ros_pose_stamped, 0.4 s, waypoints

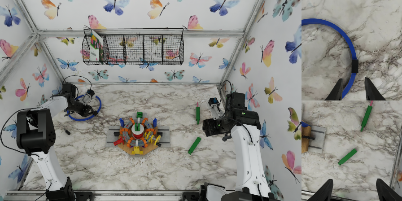R 253 -332 230, 41 8 -91, 19 -98 0, 73. L 456 305 70, 39 -28 -88, -56 -83 1, 36. Camera -122 -60 883, 63 0 -78, 0 -100 0
right_pose: {position: {x: 0.2532, y: -0.3322, z: 0.2302}, orientation: {x: -0.973, y: -0.092, z: -0.210, w: 0.019}}
right_gripper: {position: 0.0730}
left_pose: {position: {x: 0.4564, y: 0.3052, z: 0.0701}, orientation: {x: 0.927, y: -0.282, z: 0.235, w: 0.077}}
left_gripper: {position: 0.0364}

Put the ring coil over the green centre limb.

right_pose: {position: {x: 0.2541, y: -0.3323, z: 0.2317}, orientation: {x: -0.972, y: -0.094, z: -0.214, w: 0.020}}
right_gripper: {position: 0.0739}
left_pose: {position: {x: 0.4537, y: 0.3008, z: 0.0662}, orientation: {x: 0.922, y: -0.288, z: 0.239, w: 0.096}}
left_gripper: {position: 0.0368}
